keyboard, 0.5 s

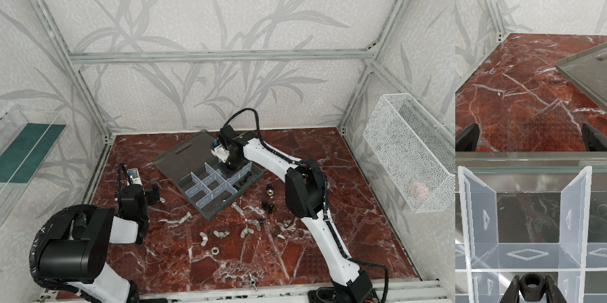R -3 774 579, -22 95 23, 73 0 68, 23. L -330 735 489, -32 35 88, 95 7 31, 93. Camera 816, 0 74 67, 100 0 0

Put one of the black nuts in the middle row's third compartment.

R> f7 w1 x23
